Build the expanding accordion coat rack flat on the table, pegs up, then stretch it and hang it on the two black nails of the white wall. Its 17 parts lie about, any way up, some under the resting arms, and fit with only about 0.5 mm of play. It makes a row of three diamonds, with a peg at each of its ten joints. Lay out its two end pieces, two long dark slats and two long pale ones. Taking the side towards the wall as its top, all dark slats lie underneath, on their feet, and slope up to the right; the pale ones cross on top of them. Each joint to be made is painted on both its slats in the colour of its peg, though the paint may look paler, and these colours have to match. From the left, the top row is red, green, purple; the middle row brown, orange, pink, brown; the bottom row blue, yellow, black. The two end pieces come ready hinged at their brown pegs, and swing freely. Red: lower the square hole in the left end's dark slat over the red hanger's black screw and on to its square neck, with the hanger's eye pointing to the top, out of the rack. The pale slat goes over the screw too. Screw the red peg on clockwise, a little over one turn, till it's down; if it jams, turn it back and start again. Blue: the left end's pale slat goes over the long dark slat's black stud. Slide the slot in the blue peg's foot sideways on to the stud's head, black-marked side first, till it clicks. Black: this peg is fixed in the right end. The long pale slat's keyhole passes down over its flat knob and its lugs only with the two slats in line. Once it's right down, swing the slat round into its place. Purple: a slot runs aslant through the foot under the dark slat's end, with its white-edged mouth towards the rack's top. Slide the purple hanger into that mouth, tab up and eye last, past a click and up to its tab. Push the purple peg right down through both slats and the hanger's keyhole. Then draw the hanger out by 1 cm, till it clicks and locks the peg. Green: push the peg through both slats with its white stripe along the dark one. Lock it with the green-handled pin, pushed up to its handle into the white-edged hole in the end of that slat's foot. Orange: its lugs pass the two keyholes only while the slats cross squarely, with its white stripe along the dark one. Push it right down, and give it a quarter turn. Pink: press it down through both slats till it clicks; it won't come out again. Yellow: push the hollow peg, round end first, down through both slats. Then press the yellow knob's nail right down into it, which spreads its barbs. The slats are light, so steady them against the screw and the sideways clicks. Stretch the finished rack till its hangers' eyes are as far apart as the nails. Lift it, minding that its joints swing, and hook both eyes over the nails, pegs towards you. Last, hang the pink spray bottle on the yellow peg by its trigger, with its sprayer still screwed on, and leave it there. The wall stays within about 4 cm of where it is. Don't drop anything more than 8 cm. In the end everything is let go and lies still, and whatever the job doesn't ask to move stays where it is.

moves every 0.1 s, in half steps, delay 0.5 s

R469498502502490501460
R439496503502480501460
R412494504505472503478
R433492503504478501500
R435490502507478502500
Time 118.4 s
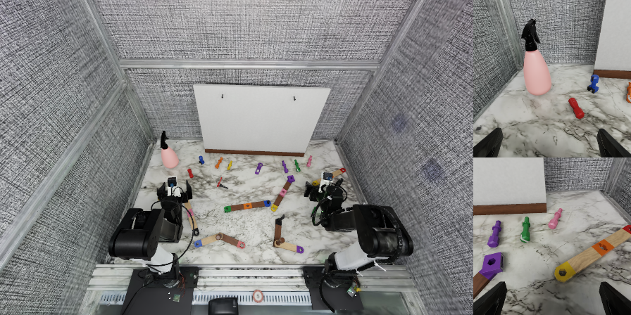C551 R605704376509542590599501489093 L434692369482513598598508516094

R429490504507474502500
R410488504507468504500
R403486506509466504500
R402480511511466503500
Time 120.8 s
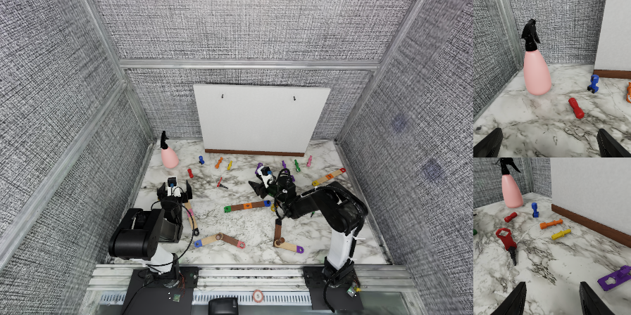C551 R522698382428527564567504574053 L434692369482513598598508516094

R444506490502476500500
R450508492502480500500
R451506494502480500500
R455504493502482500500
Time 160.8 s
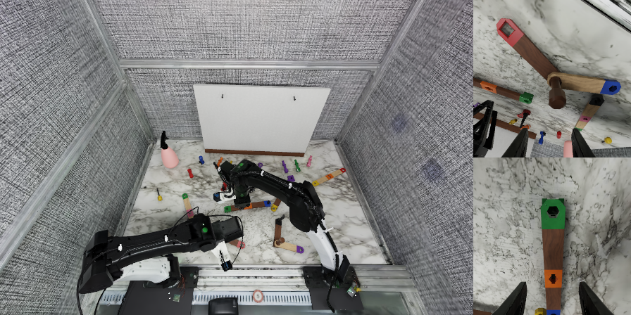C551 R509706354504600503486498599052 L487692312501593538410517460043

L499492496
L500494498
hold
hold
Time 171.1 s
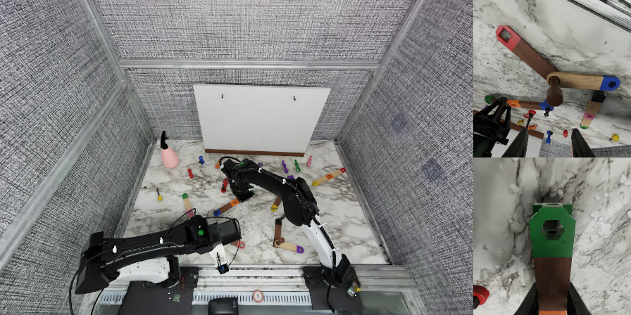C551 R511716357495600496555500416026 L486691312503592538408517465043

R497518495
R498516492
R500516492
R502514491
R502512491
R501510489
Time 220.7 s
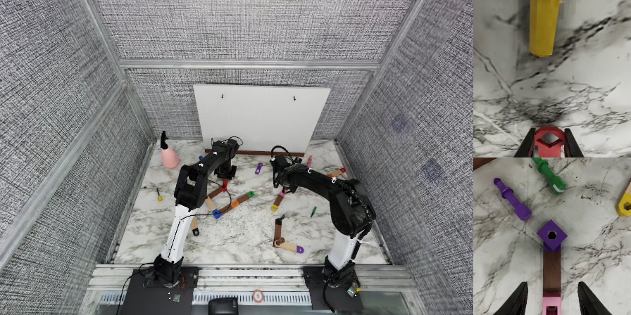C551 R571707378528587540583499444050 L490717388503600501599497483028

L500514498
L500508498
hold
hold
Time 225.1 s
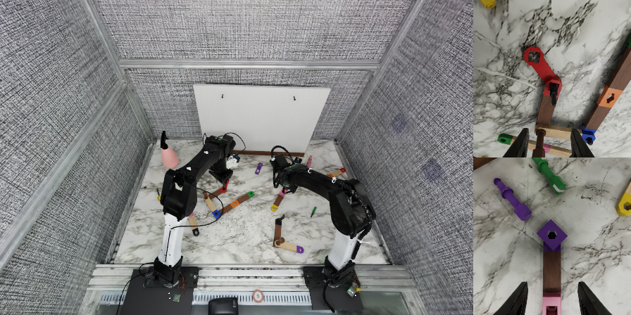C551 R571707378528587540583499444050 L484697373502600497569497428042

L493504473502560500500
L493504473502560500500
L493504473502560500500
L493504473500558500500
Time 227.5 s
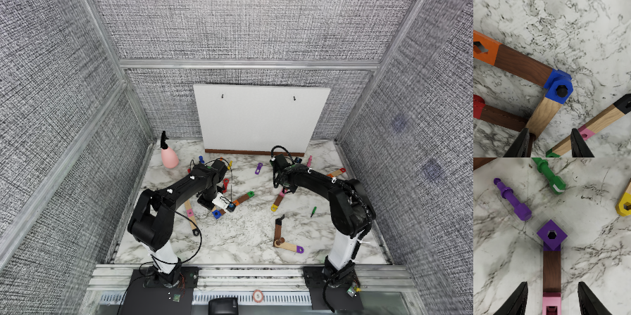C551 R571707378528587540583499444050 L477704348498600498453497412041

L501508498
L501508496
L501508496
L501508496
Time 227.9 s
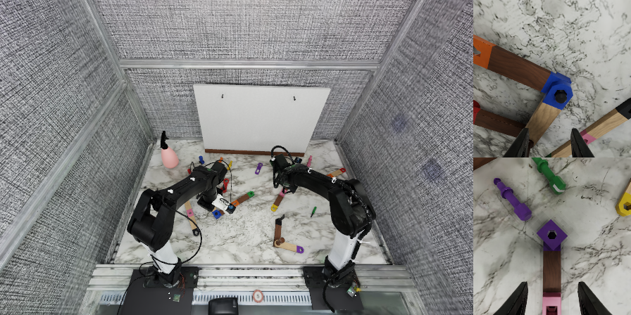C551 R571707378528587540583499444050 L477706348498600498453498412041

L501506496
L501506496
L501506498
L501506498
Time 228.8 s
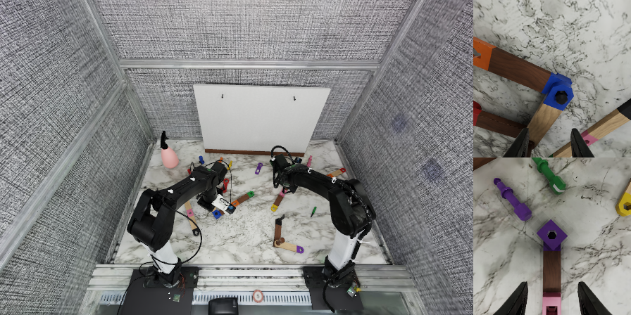C551 R571707378528587540583499444050 L477706348499600498452498412041

R501520504500500500494
R504536507500500500494
R504546507
R503554505
R506552507
R506544509
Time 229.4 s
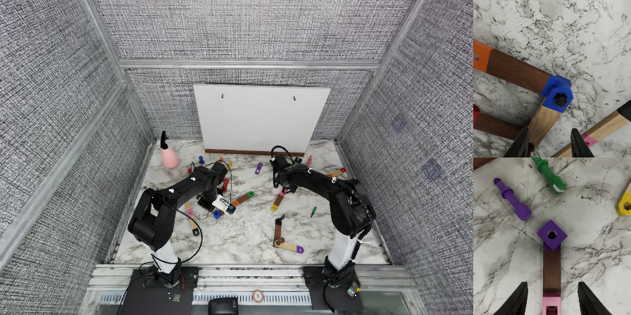C551 R571707378528587541583499444048 L477707348499600497452497412041

R506538507
R503532505
R505534503
R505536503
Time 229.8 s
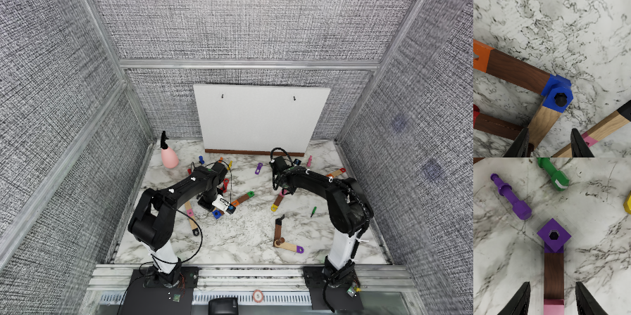C551 R571711379528587541583500444045 L477707348499600497452497412041

R506538500
R506534499
R505528497
R503524497
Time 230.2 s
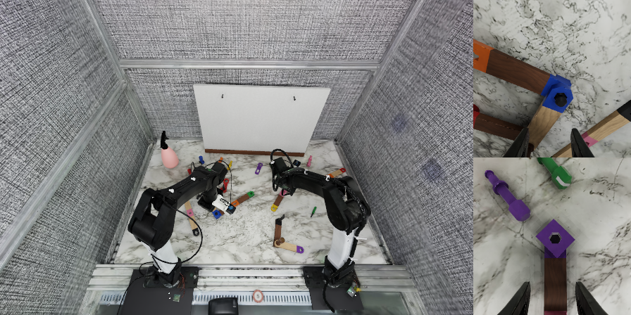C551 R571715380528586542583501444045 L477707348499600497452497412041

R505522497
R505524495494498500500
R505524495493498498500
R505520495
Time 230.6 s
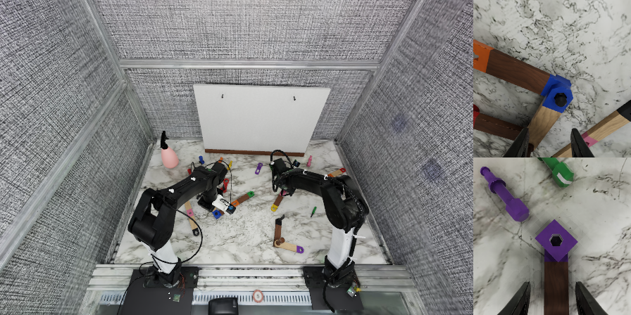C551 R572717381528586542583501444045 L477707348499600497452497412041

R501512498
hold
hold
hold
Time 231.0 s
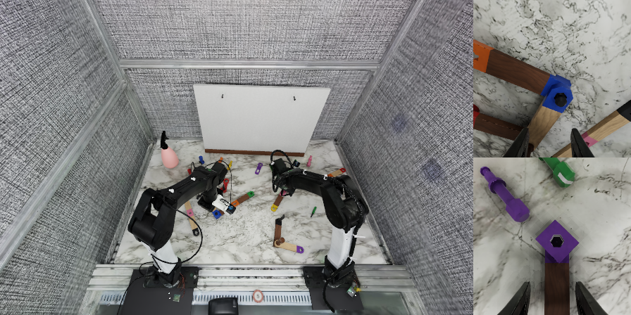C551 R572718381528587542583500444045 L477707348499600497452497412041

R500500500502500500460
R500500500502500500460
R500500500500500500477
R502500500500502500476
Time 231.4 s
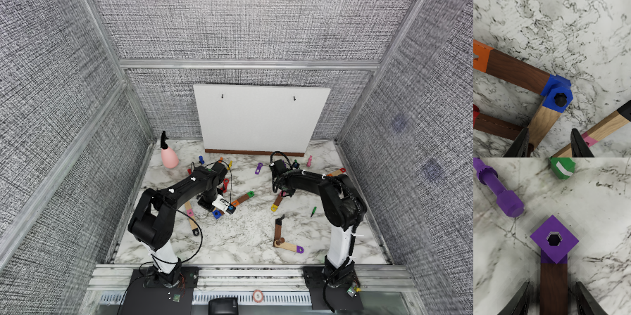C551 R572719380528587540583499445045 L477707348499600497452497412041

R502500500500502500476
hold
hold
hold
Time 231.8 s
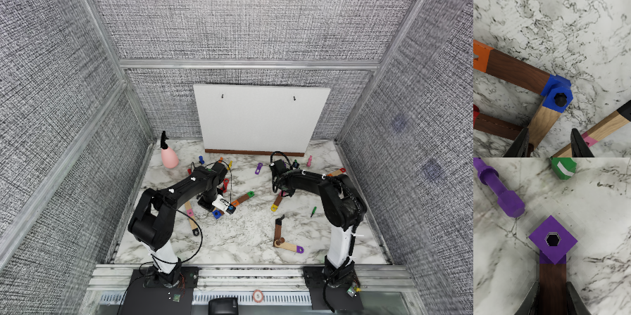C551 R572719381528587541583499445025 L477707348499600497452497412041

hold
R502472500 L500476500500498500511
R502444500 L498452500502496500511
R496430501509504510490 L505448505506482492506
R491420504520508522490 L513448509513470484500
R481418507530510536490 L518456508515460478500
R475430506534512543490 L523458509516454473500
R467442508535512549490 L526466512515450471500
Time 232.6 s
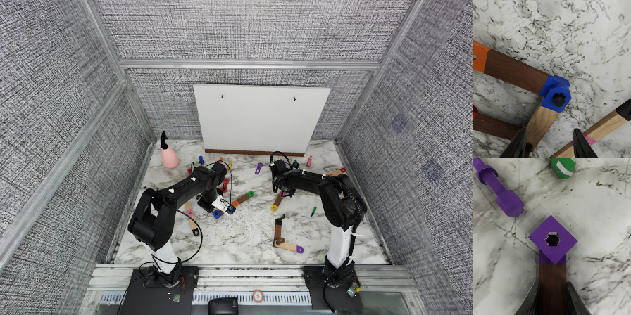C551 R573719380529588539583497445025 L476706347498600495452495413051

R460446512538510550490 L527470518515448469500
R456440515539510554490 L530470521514448467500
R454434520541508556490 L531468525516448465500
R453428525544508557490 L534466526515450463500
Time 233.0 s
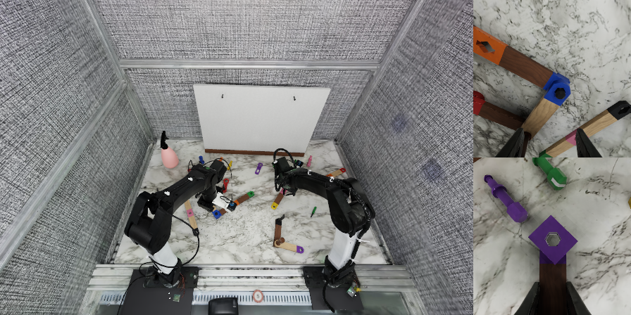C551 R572712379523587544581508442025 L478702347503600498462499407052

R453428525544506557490 L534464526515450463500
R450426523542504559490 L534462528513450462500
R450422523542502559490 L534462528512450460500
R448418524545500561490 L537462530512452460500
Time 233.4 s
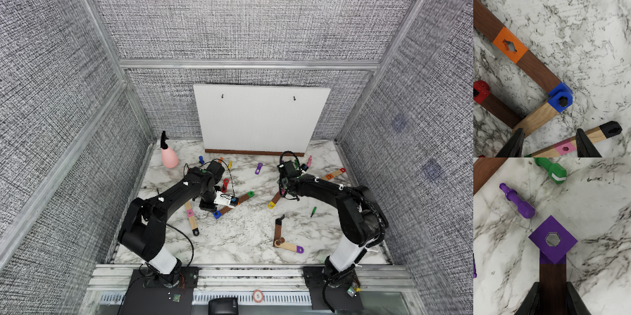C551 R568710377507584554572533439025 L480701346514599503488505401052

R448416524545500561490 L537462530510452458500
R448412522545498561490 L539458531509452456500
R448408522545496561490 L539458531509454456500
R447402520546492560490 L539456531509454454500
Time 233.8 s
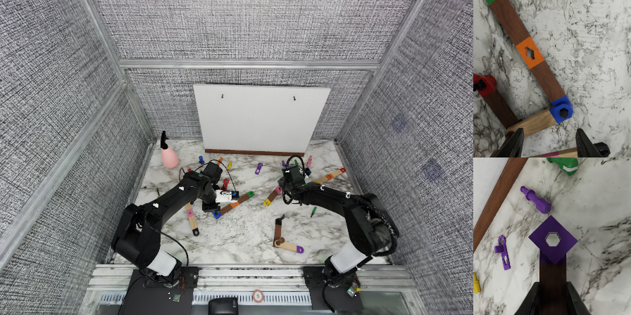C551 R564708377491576565559557442025 L483699346525596509512506401052

R449398517547490562490 L539454531507456453500
R448396515547488562490 L539452533506458451500
R448392515547488562490 L539450533506458451500
R448394513546484560490 L539448533504460451500
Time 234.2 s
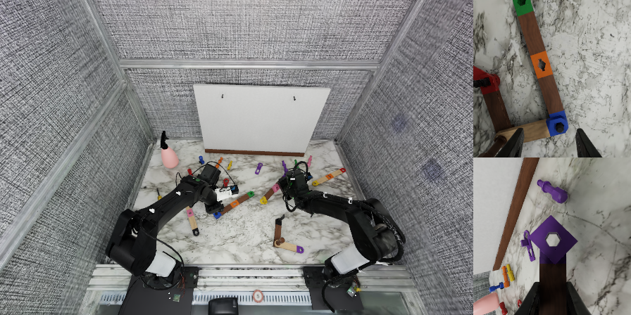C551 R558705377476563574541575449025 L487699346536592515535502406052

R449402509544482559490 L539446533504460450500
R460420506536484544490 L540444535503462448500
R472426505531488531490 L539444533501464448500
R481430505526492520490 L540440535501466448500
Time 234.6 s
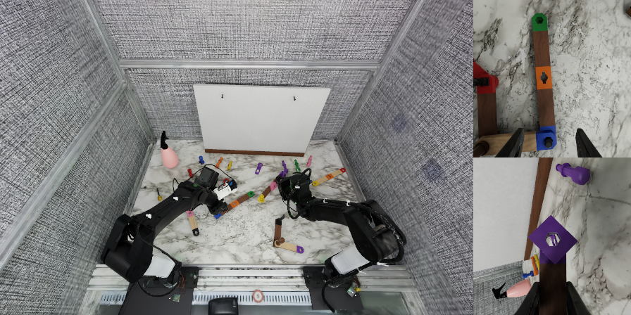C551 R553700378461544581521590461025 L490699346547586520553491416052

R485440504522494513490 L540438535501466446500
R488454501517494508490 L539438533499468447500
R490460501514494507490 L539436533498470445500
R490466501512494505490 L541432533496472445500
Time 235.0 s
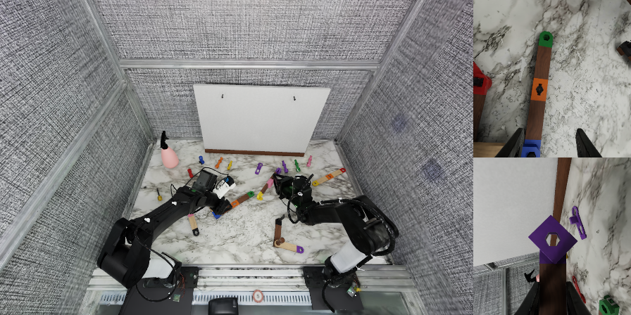C551 R547696379451527583504596471025 L494698347558578525565475428052

R494472500509496504490 L543432530496476445500
R496480501507498502490 L542432528494478444500
R498486500 L542434528494478444500
R500488502 L542436526490480445500
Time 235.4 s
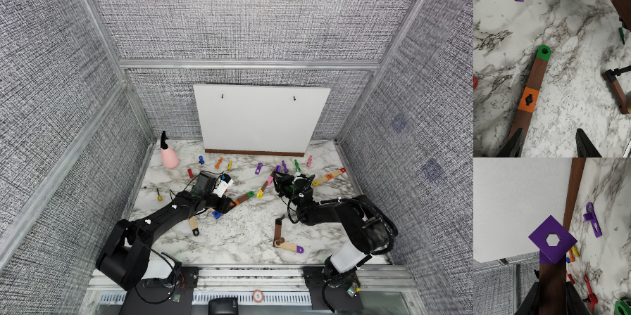C551 R547692379449521584500597476025 L498697347566569528569458441052

R500492502 L542438526488482445500
R500494500 L542440526488486445500
R500496502 L541440524486488446500
L541438523486490446500
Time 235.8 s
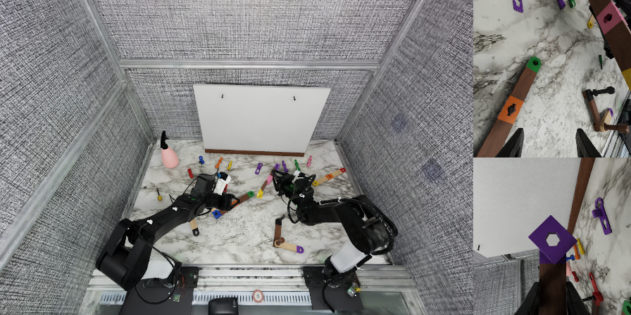C551 R546690380447517583499598479025 L503694348576556532564436458052

L540434521486492446500
L542434518484494446500
L541434514485496448500
L542432512483500449500
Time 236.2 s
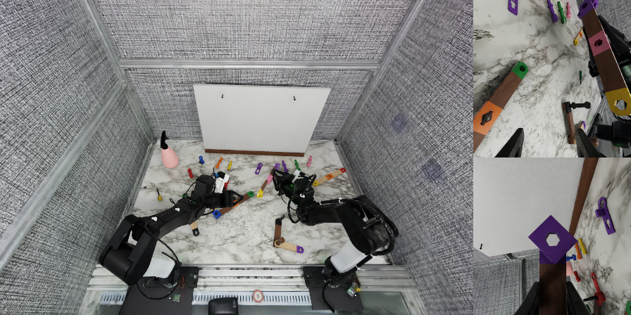C551 R546689379447516583499598480025 L507693350583545533555421472052

L540432510483502449500
L538432511483504451500
L534434510487504456500
L531432507492504461500
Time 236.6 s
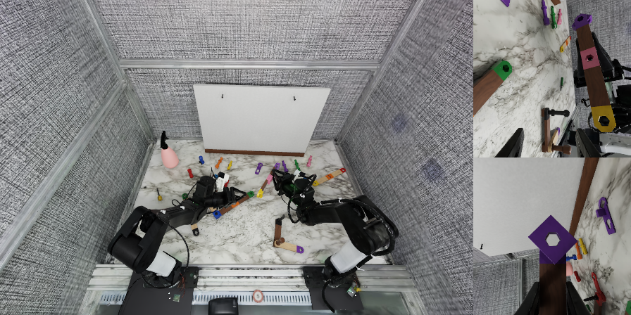C551 R546689379447516583499598480025 L512691351589532532536407492052

L529432507494506462500
L529434507495508464500
L527436510495508466500
L523434511501506471500
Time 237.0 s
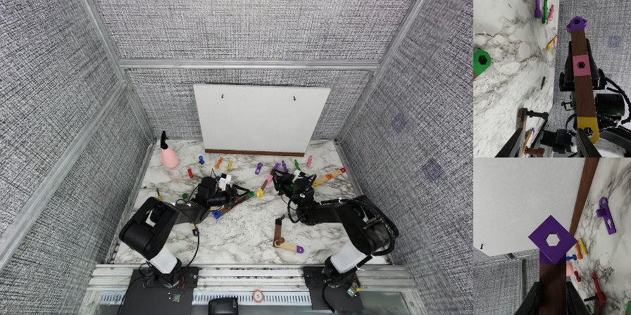C551 R545688380447516583498598480025 L517690352594520529518402510052

L519434510509504477500
L514438507514502482500
L512446507517502485500
L510450508517502487500
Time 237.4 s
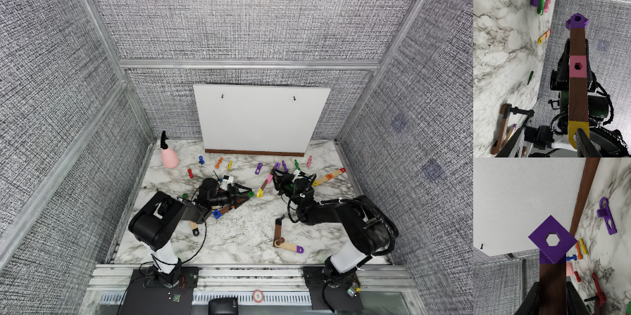C551 R545688380447516583499598480025 L519689352596513525507403523052

L510452508517502487500
L508458506516500490500
L505472503513500493500
L500484502509500496500
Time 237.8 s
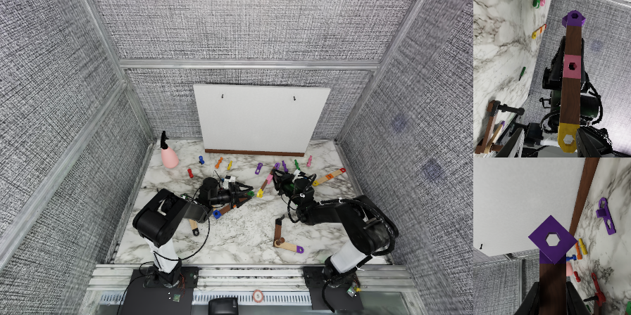C551 R545689380447516583499598480025 L521686352597509524502404527052

L499490502
L499496502
hold
hold
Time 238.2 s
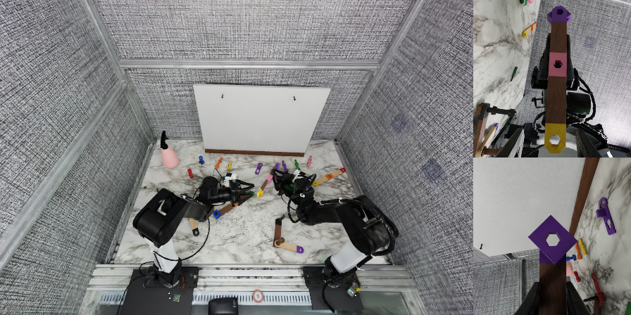C551 R545689380447516583499598480025 L522682353597504523498402522052

hold
hold
hold
L517504502
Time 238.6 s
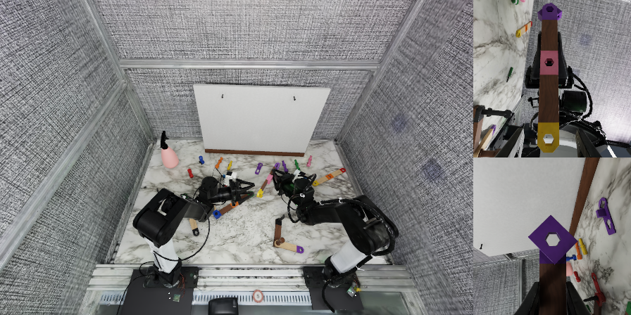C551 R545689380447516583499598480025 L522680353597501523497402519052

L532504504
L536506505
L533506506
L525508510499494502500
L521508511499494504500
L519508510497494505500
L513512509497496505500
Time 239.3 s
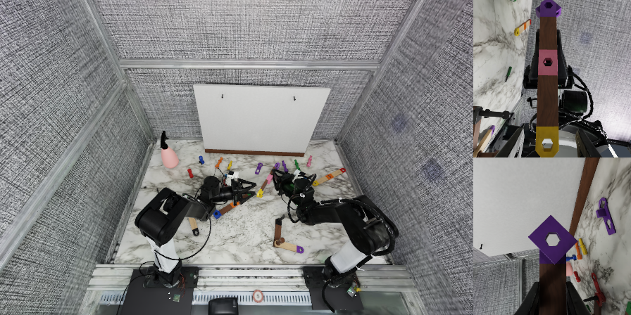C551 R545689380447516583499598480025 L526680353598501521497402518052

L513514509495496503500
L515516509495496503500
L516514506497496503500
L512512505497496503500
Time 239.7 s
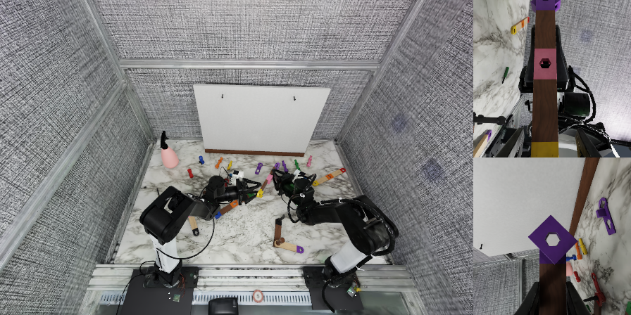C551 R545689380447516583499598480025 L530679353598500521497401517052

L505510505497494503500
L501510506497494503500
L501510504497496503500
L501510504497496503500
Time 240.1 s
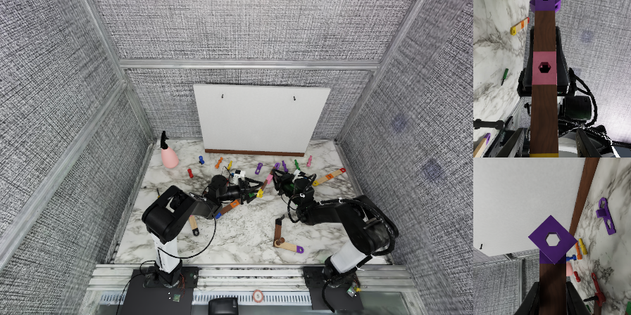C551 R546689380447516583499598480025 L532680354598501521497401517052

L501510504
L501508504
L500508502
L500506500
